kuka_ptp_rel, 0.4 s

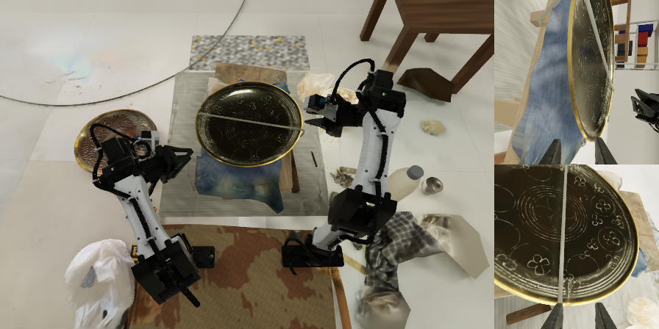R joints -17 91 102 -84 -53 -96, 330 -174 392, 41 70 -58, 90 -22 38, 25. L joints 31 61 57 -67 67 -15, 241 175 332, 59 -72 -37, 14 -35 93, 26. Camera -148 18 1016, 46 -2 -89, -1 -100 1

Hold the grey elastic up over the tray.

R: PTP_REL {A1 -0.94, A2 -0.30, A3 0.89, A4 -0.43, A5 -0.18, A6 -1.63}
R: GRIP(26.2)
L: PTP_REL {A1 -0.19, A2 -0.18, A3 -0.04, A4 0.89, A5 -0.17, A6 -0.63}
L: GRIP(25.8)
